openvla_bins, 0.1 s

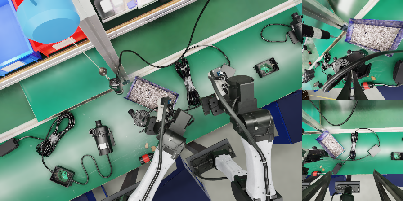R 219 -22 780, -19 -32 93, 91 -40 5, 92. L -5 76 890, -42 -28 86, 87 16 47, 2. Camera 1087, 0 -10 -100

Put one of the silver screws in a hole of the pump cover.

128 128 128 128 128 128 255 128 129 128 128 128 128 0
